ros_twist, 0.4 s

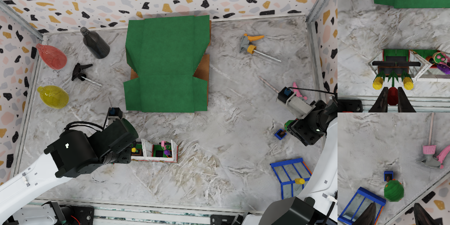R 305 -453 137, 16 15 -98, 70 -71 1, 55. L 227 52 173, 21 3 -98, -2 -100 -3, 14. Camera 146 -210 844, 27 18 -95, 4 -98 -17

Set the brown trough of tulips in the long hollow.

right_twist: {linear: {x: 0.000, y: 0.000, z: 0.000}, angular: {x: 0.00, y: 0.00, z: 0.00}}
right_gripper: {position: 0.056}
left_twist: {linear: {x: 0.000, y: -0.004, z: -0.065}, angular: {x: 0.01, y: -0.01, z: 0.00}}
left_gripper: {position: 0.000}
